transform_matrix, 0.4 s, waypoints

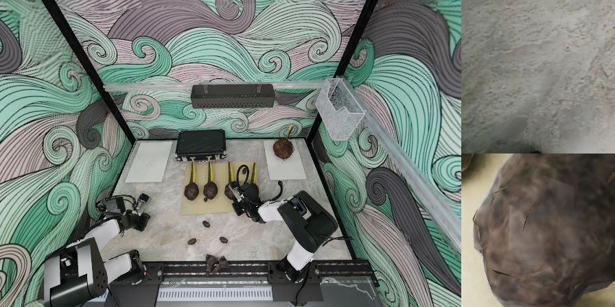R 303 -89 19, 55 40 -74, 58 -81 -1, 14. L 228 332 17, 50 -18 -85, -34 -94 0, 12. Camera -128 -67 880, 65 0 -76, -1 -100 -1
right matrix: 0.603 0.579 0.548 0.303 0.424 -0.815 0.395 -0.089 0.676 -0.006 -0.737 0.019; gripper: 0.014
left matrix: 0.798 -0.337 0.500 0.228 -0.288 -0.941 -0.175 0.332 0.530 -0.004 -0.848 0.017; gripper: 0.012

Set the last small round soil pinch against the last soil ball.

right matrix: 0.597 0.579 0.555 0.303 0.424 -0.815 0.395 -0.089 0.681 -0.001 -0.732 0.020; gripper: 0.035
left matrix: 0.798 -0.337 0.499 0.228 -0.288 -0.941 -0.175 0.332 0.529 -0.004 -0.848 0.018; gripper: 0.006
